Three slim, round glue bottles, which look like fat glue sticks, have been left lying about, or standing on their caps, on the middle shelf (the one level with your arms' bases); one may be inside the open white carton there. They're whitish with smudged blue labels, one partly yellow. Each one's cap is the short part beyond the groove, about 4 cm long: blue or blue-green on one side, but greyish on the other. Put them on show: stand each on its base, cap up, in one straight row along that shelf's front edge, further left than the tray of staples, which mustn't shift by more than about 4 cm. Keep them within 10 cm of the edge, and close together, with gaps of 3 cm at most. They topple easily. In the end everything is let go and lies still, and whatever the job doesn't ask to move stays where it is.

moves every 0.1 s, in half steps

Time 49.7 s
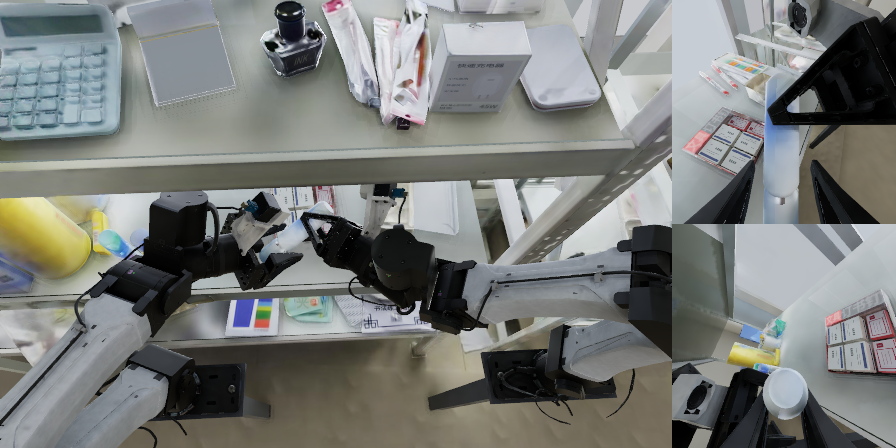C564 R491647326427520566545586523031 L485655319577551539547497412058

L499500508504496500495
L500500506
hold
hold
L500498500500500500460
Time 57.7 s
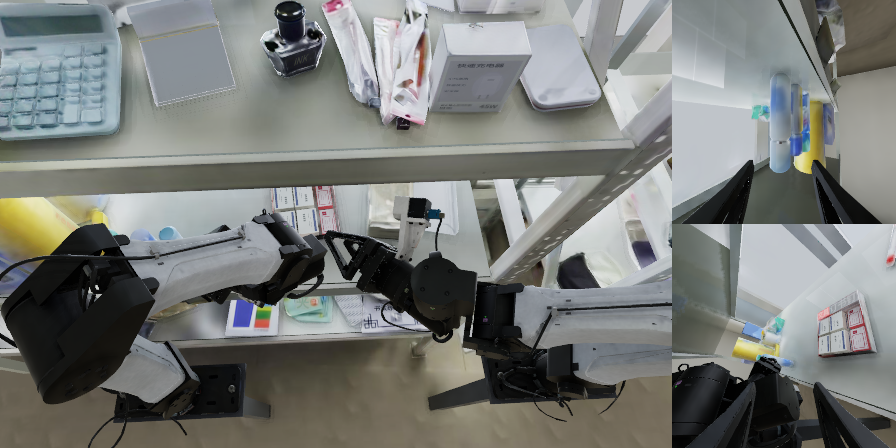C564 R502645316428520566545586523062 L442663316424548543451500413062

L496492474498492502500
L497496484498494502500
L499498488
L501498490
L503500492
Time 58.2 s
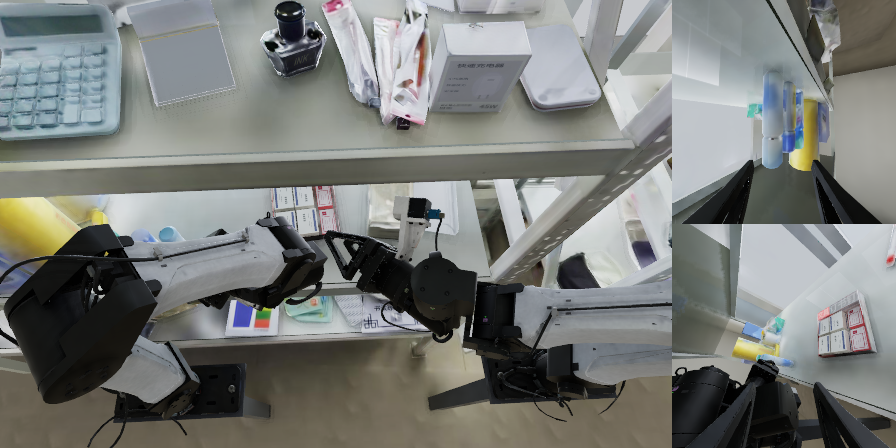C564 R502645316428520566545586523062 L442662315422548541454500411062

L502500494
L502500496
hold
hold
hold
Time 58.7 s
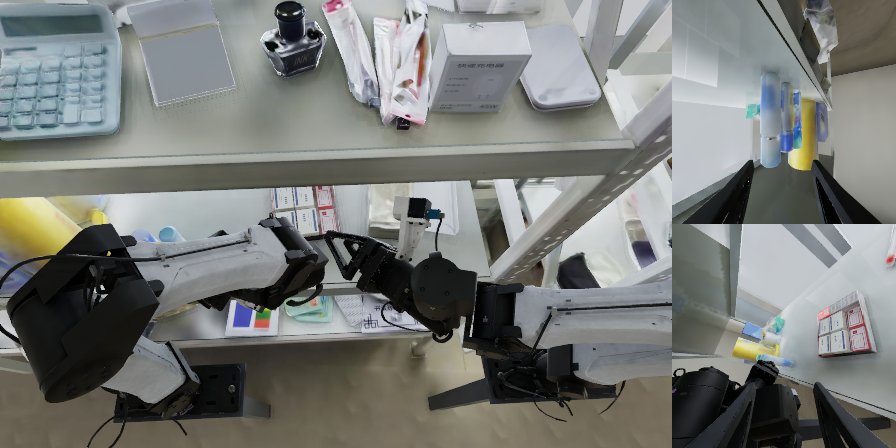C564 R502645316428520566545586523062 L442662314422548540454499411062

hold
hold
hold
hold
hold
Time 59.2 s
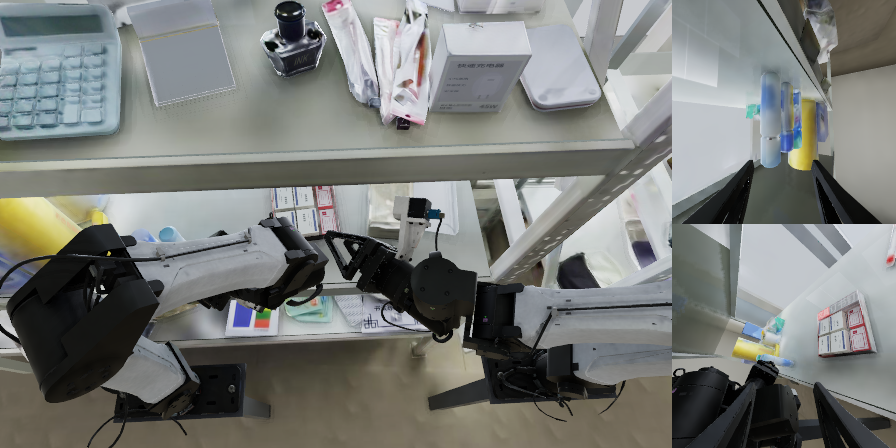C564 R502645316428520566545586523062 L442662314422548540454499411062

hold
hold
hold
hold
hold
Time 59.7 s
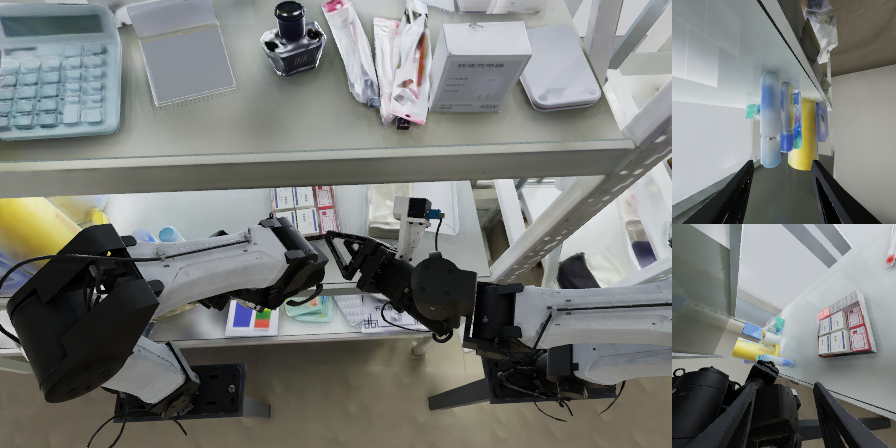C564 R502645316428520566545586523062 L442662314422548540454499411062

done
